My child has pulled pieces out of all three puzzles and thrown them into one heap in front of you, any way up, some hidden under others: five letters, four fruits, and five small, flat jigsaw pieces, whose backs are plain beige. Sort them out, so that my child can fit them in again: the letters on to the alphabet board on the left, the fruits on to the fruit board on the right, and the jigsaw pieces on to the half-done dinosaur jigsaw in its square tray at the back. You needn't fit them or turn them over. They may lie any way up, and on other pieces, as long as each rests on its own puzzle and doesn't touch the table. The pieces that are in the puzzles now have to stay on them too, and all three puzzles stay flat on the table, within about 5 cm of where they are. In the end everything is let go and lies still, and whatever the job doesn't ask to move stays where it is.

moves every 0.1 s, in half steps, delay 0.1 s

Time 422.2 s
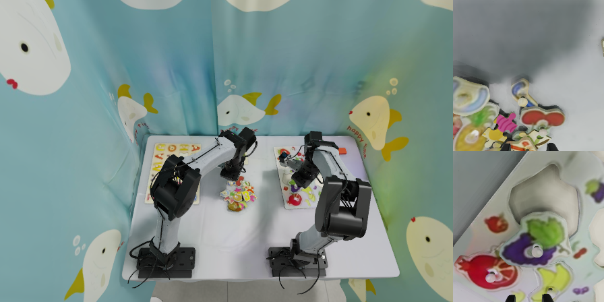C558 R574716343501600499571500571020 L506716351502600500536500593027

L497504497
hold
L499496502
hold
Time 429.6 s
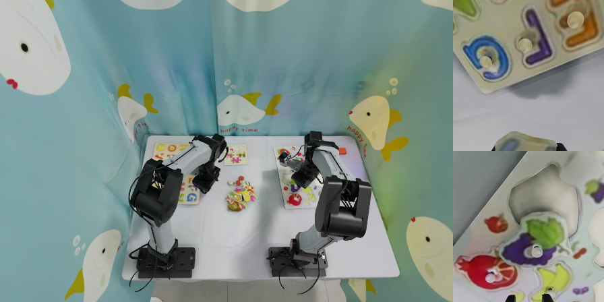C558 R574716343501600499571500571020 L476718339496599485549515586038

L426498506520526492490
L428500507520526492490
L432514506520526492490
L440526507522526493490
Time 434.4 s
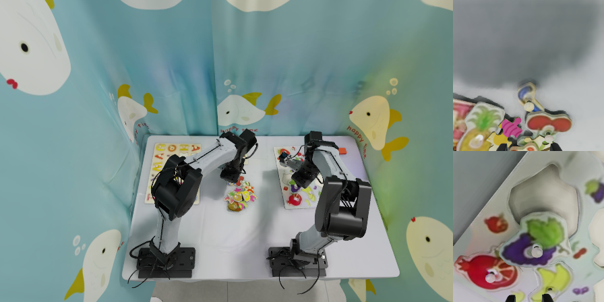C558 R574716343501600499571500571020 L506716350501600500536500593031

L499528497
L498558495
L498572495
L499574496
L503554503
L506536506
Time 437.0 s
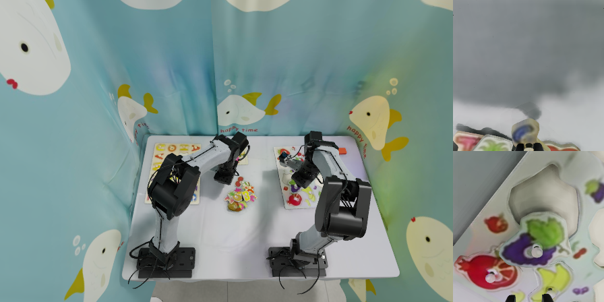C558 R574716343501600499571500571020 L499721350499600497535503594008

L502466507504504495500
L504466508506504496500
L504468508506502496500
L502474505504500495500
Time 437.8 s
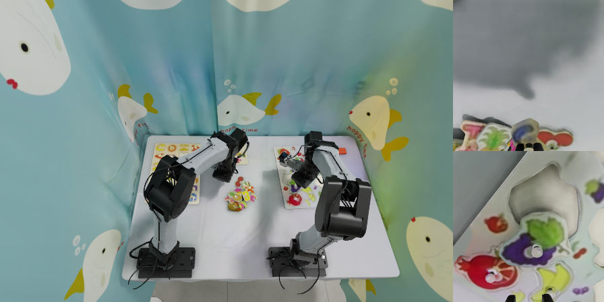C558 R574716343501600499571500571020 L499716351500600500537500593008

L503504499
L503504499
L503504499
L503504499
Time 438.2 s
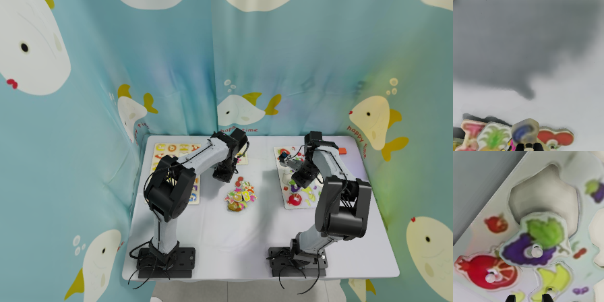C558 R574716343501600499571500571020 L499716351501600499537500593008

L502504501
L500504500
L500504500
L500504500
L500504500
L500504500
L500504500
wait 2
L478504501499516502493
L457504502499530502493
L436504501499544502493
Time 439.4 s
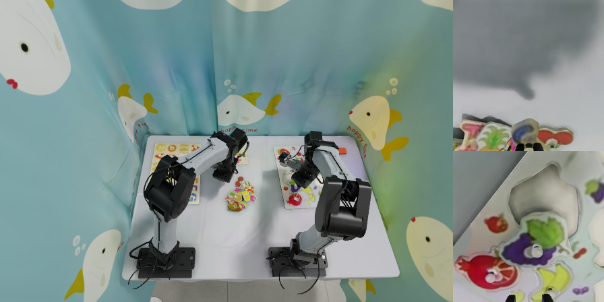C558 R574716343501600499571500571020 L498717351501600499541501591008

L427496502502550501493
L432486506504556499493
L436482508505560498493
L436486508505560498493
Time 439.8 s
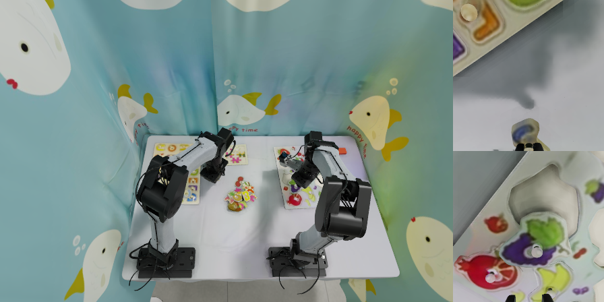C558 R574716343501600499571500571020 L486718352500600497559503580008

L433490504503560499493
L434490502504562499493
L435488503504562499493
L435490503504562499493
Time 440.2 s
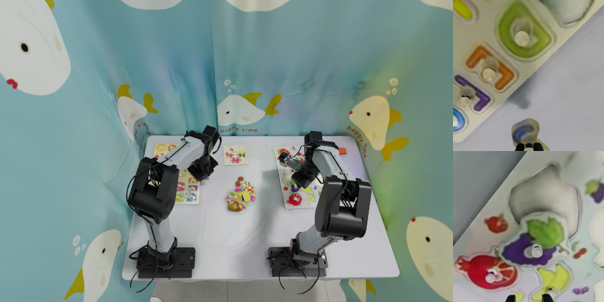C558 R574716343501600499571500571020 L474718353500600496580503560008

L434490507504562499493
R475500498499516497540 L435500505504562499493
R451500496496532494540 L435508503504562499493
R430500493494546492540 L446522503504562499493
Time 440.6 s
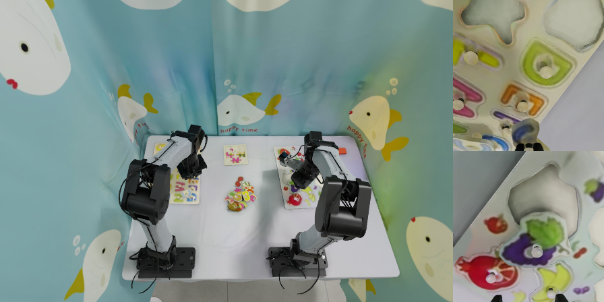C558 R571716344501600499574500568059 L465719353499600495591502541008

R424500488493556489525 L458534505505562498493
R429498486492564487517 L475532506507548498505
R431498485490568486500 L487530508506532500500
R432498487493568485500 L495522509506518500500
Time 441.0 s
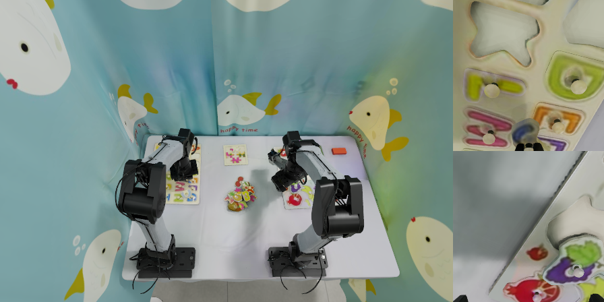C558 R556716342505600494588498547084 L460724352500600496598501518008

R433496492493570483500 L497518509504510499500
R433494492496570482500 L496516505502506501500
R433494492496570482500 L497514503
R434496490496568480500 L496512501500502500514
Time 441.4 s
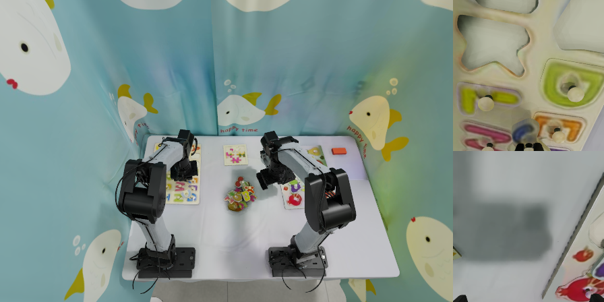C558 R545716342509599491597494525084 L460725353500600498599500515008

R434496488496568480500 L496508501499502502511
R434496488497568478500 L494496498499502502507
R434494488499566478500 L494486498
R432494487500566477500 L496472494
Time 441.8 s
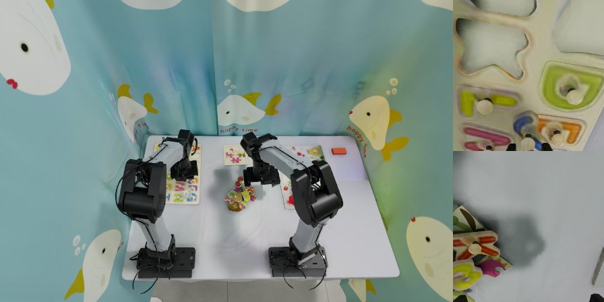C558 R531716341513598486599486494084 L460725353500600497599501515019

R433494485500566477500 L494458492
R434496484498566476500 L494444494
R434496482498566476500 L494434494
R441496482498562476500 L473446497506506500500
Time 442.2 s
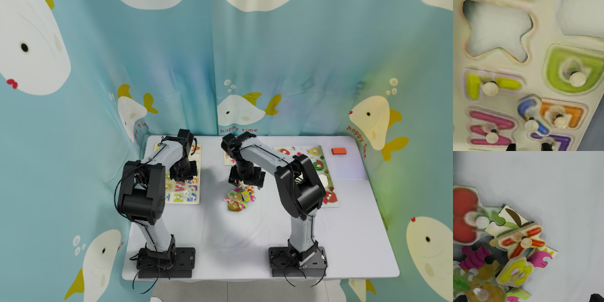C558 R520716341517597483593479470084 L460720351500600496599501515019

R450496481498554476500 L458464498504512499500
R462496481497548478500 L449480499502514501500
R479496480498536482500 L463486502502514501500
R486496480497530484500 L482486502504512501500
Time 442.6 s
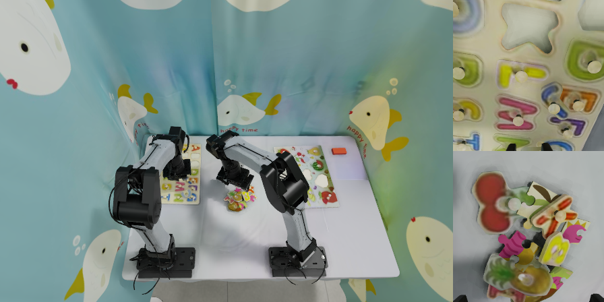C558 R511716341519596480583474451084 L454718351500600496599501512019

R487496483497524484500 L494486504504508501500
R484498486497522484500 L496486505504506499500
R484500486496518486500 L496486505506504502500
R489500483494518485500 L496486505
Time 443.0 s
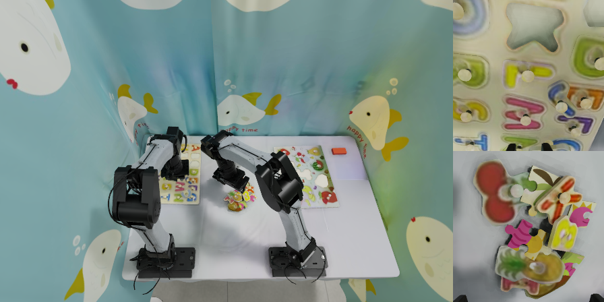C558 R507716340520596479576471442084 L453718351500600496600500509019

R490498486496516486500 L496486505
R490498486496516486500 L496488505
R494498485496514486500 L497494503
R501500485496510488500 L497498503
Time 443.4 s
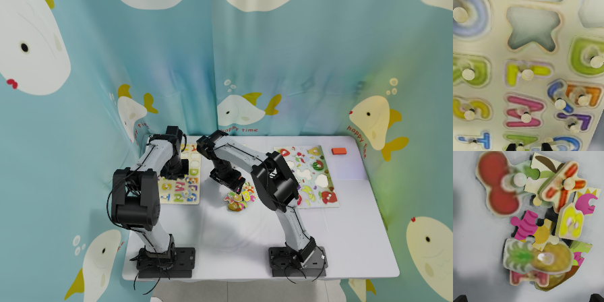C558 R505715340521595478572470437084 L453716351499600498600501508019

R505500487495506490500
R506500487495504490500
R506500487495502490500
R506500489495502490500
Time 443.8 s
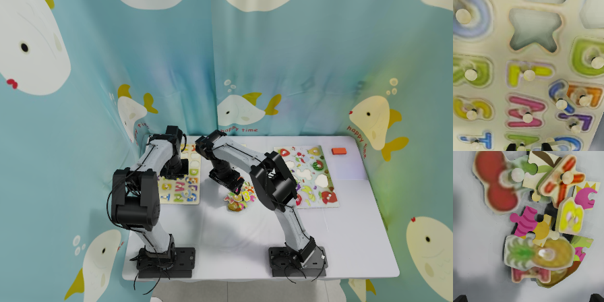C558 R505716339522595477570468436084 L453716351499600498600501508019

R505500491496502492500
R506500494
R505498498
hold
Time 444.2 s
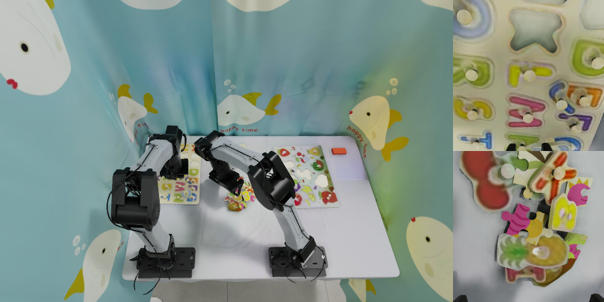C558 R505716338524594475569465436084 L453716351499600498600501508019

hold
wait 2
R507514498
R511526493
R517540489500496500500
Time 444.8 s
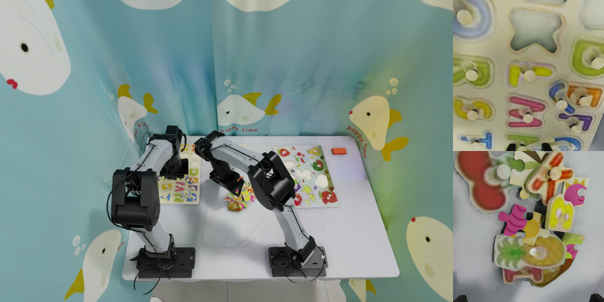C558 R506717337526593474568463437084 L453716351499600498600501508019

R516544491
R510544495506496506500
R504542499507496509500
R499532504509498511500
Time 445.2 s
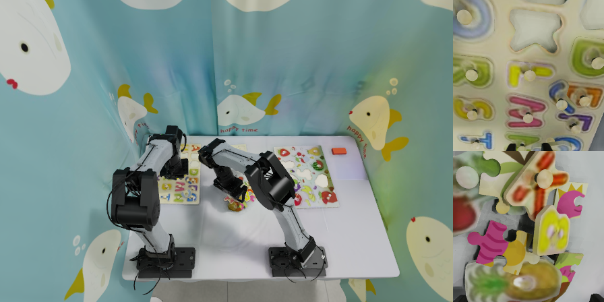C558 R510725333529591471567459438084 L453716351499600498600501508019

R495520509509498511500
R494516511509498511500
R494516511507496509500
R494516511506496508500
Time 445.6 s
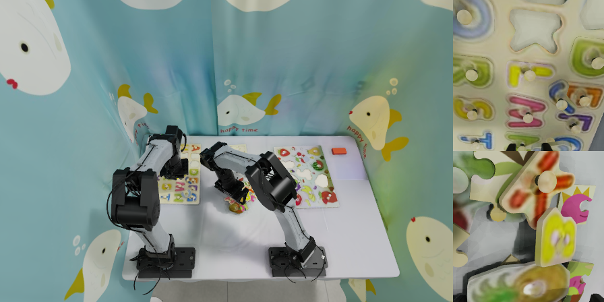C558 R510726333528592472567461437084 L453716351499600498600501508019

R494516511506496508500
R494516513506498508500
R494516511506498508500
R492516510506498508500
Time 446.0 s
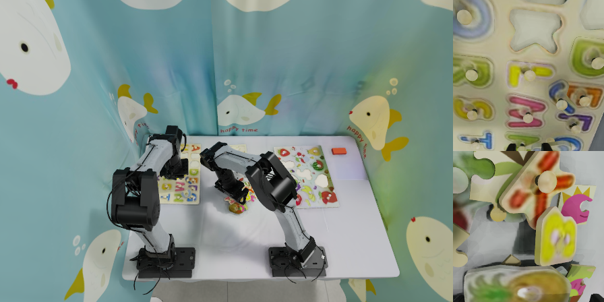C558 R510726333528592472567461437084 L453716351499600498600501508019

R494516511506498508500
R494516511506498508468
R494516511506498508468
R495514509504498506482
R497506508502498505500
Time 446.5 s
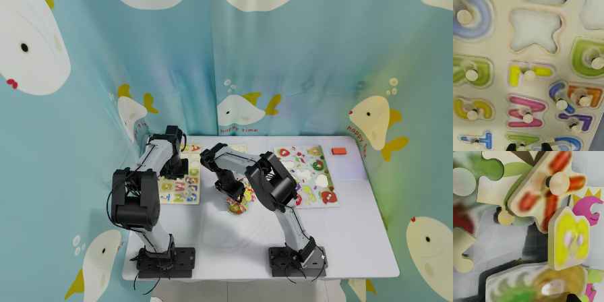C558 R510727333526593474568463437052 L453716351499600498600501508019

R488496504
R478486501
R477466499
R478446497
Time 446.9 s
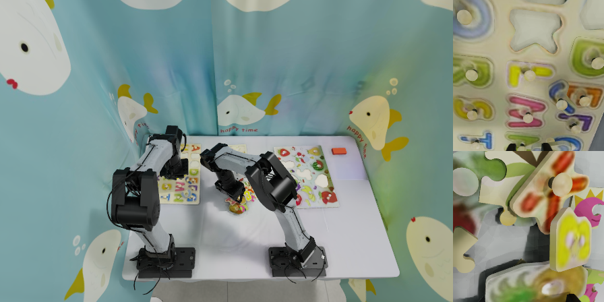C558 R509727334526593475569464437052 L453716351499600498600501508019

R498428499
R523416500
R527428496
R521444495
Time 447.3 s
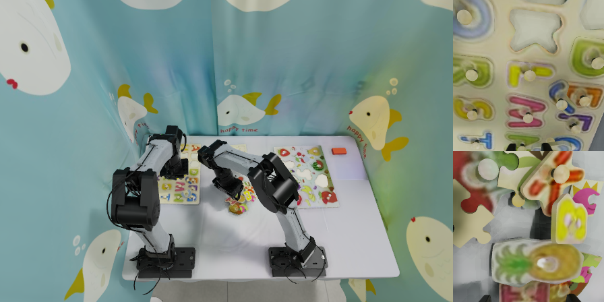C558 R509720335523594477570467437052 L453716351499600498600501508019

R513464494
R509472493
R506474494
R504474495
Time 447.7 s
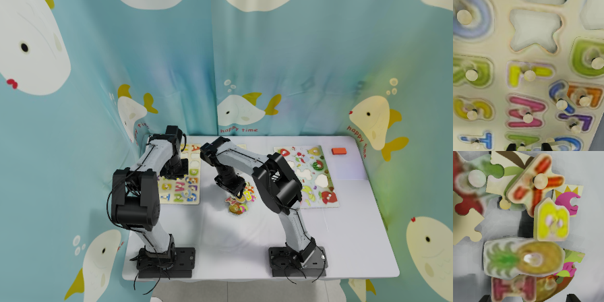C558 R510719335524594476570466437052 L453716351499600498600501508019

R503478497
R503482497
R503488497
R501494498
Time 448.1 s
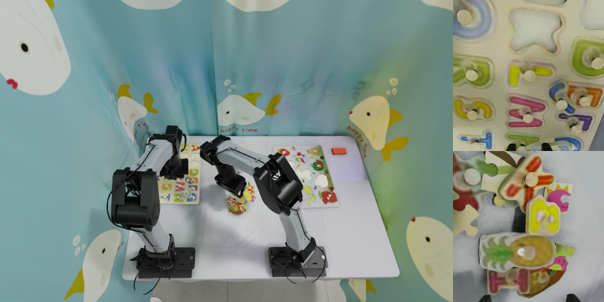C558 R510716334525594475570465437052 L453716351499600498600501508019

R500500500
hold
hold
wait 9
R501514509502504501531
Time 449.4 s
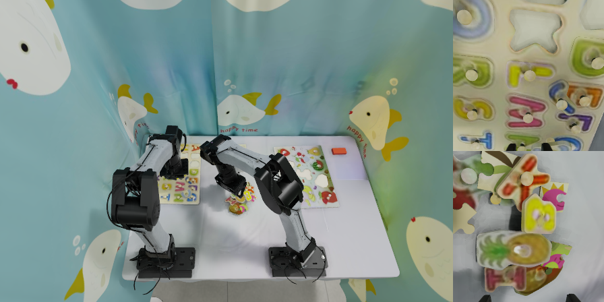C558 R510716334525594475570465437059 L453716351499600498600501508019

R503526516504508501531
R507540511503510503517
R510548501503512503500
R508540496502510501500
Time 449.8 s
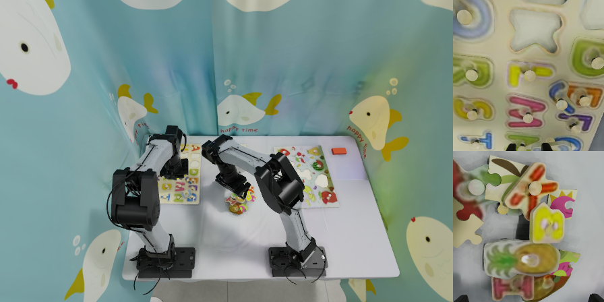C558 R512720335523594475568466435082 L453716351499600498600501508019

R501532498503508503500
R496524501503506503500
R499526497501506503500
R499524496501506503500
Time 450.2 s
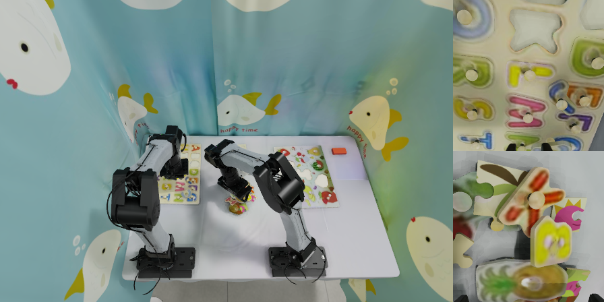C558 R512724335522595476568467434082 L453716351499600498600501508019

R499520496
R500520494
R499518496
R501516496
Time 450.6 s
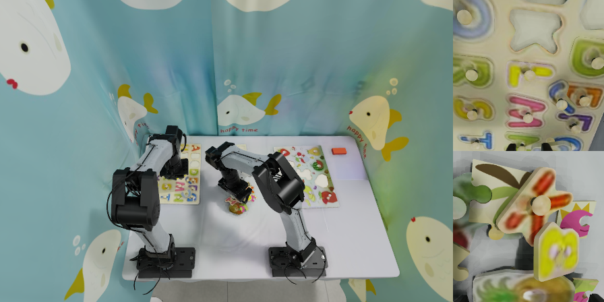C558 R513726334522595476568468434082 L453716351499600498600501508019

R499512496
R499512497
R499512497
R499512497
R499512497
R499512497
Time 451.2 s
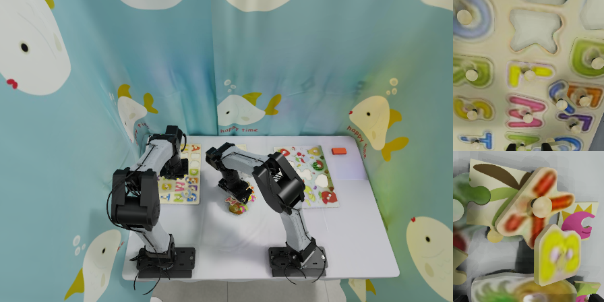C558 R513727334521595477568468433082 L453716351499600498600501508019

R499512497
R499512497
R501510498
R501510498
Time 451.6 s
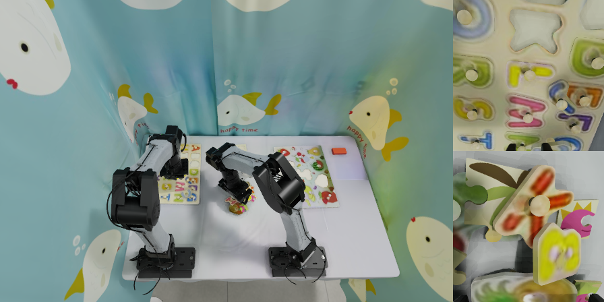C558 R513727334521595477567469432082 L453716351499600498600501508019

R501512498498500499469
R501512498499500497469
R503510497497500497483
R503508497497500497487
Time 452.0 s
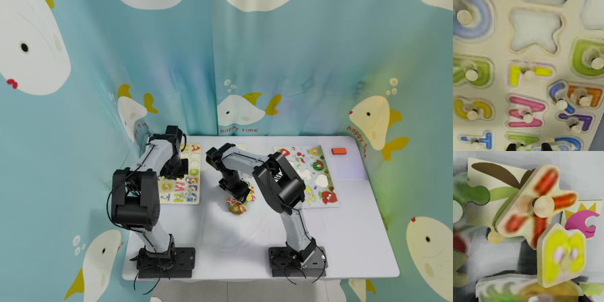C558 R512727334520595477567469432065 L453716351499600498600501508019

R500498500497500497487
R496488505497500497487
R498468506
R501448504
R520432503
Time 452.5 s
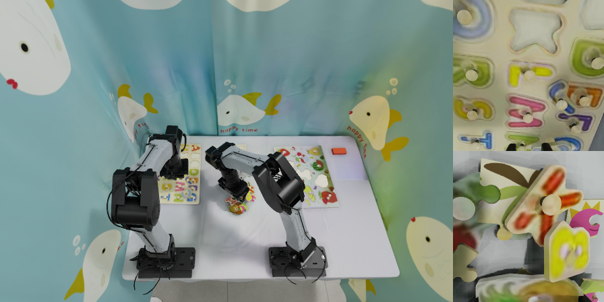C558 R511725336519596478567471432065 L453716351499600498600501508019

R537422502495500496490
R535434502
R523446500
R510462495499492497490
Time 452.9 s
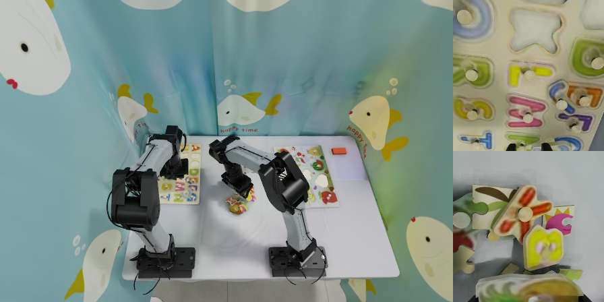C558 R516719338519595475563469429065 L453716351499600498600501508019

R506472494499492497490
R503474497501492498490
R503474497501492498490
R501476498501494498490
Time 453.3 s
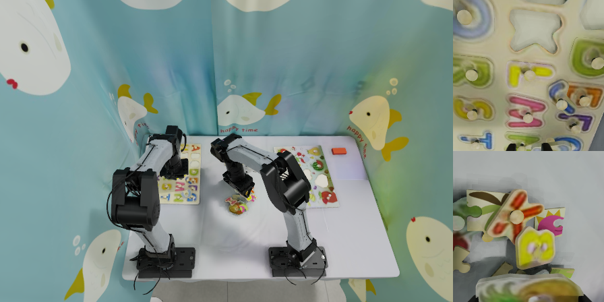C558 R516718337520595474564468430065 L453716351499600498600501508019

R501480498
R503490499
hold
hold
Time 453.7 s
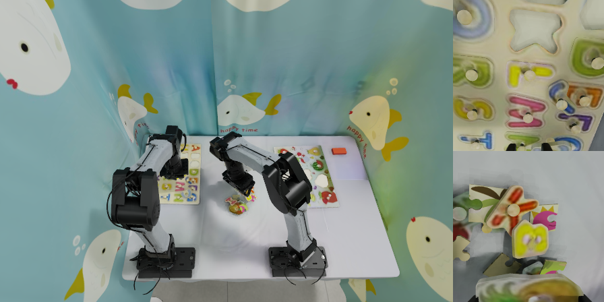C558 R516715337521595475565468432065 L453716351499600498600501508019

hold
hold
hold
R526502511502494505490 L529500491502512501540
R554502523503488510490 L558500484506526502540
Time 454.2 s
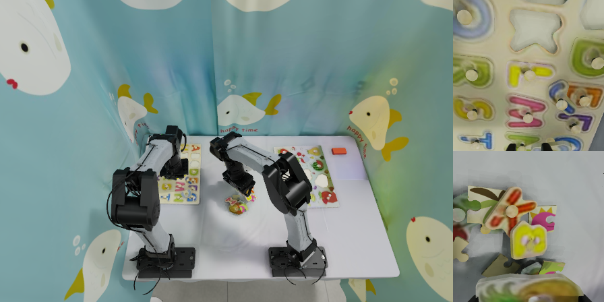C558 R516715337521595476566468433065 L453716351499600498600501508036

R574504532506482513490 L581500475509536505526
R585504542508480513490 L589498469512542508500
R582508545509474516490 L581496473513540511500
R576510543509470516490 L575498477515538512500
